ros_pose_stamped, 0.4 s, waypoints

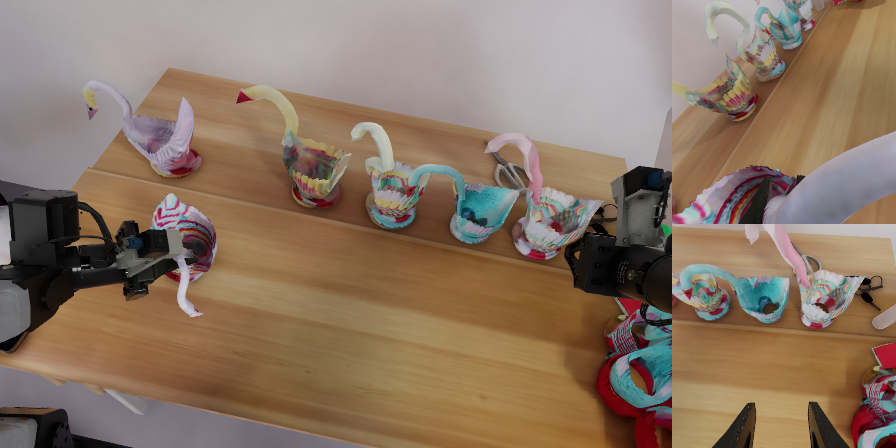R 349 -318 261, 66 6 -75, 9 -100 0, 39. L 290 220 135, 55 -74 -37, -83 -43 -36, 19. Camera -3 -1 715, 57 2 -82, 18 -98 10
right_pose: {position: {x: 0.3491, y: -0.3178, z: 0.2612}, orientation: {x: -0.934, y: -0.042, z: -0.356, w: 0.014}}
right_gripper: {position: 0.0389}
left_pose: {position: {x: 0.2905, y: 0.2203, z: 0.1349}, orientation: {x: 0.653, y: -0.511, z: 0.539, w: 0.148}}
left_gripper: {position: 0.0193}

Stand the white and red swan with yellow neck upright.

right_pose: {position: {x: 0.3490, y: -0.3178, z: 0.2613}, orientation: {x: -0.933, y: -0.042, z: -0.356, w: 0.014}}
right_gripper: {position: 0.0401}
left_pose: {position: {x: 0.2898, y: 0.2202, z: 0.1352}, orientation: {x: 0.652, y: -0.512, z: 0.540, w: 0.147}}
left_gripper: {position: 0.0459}
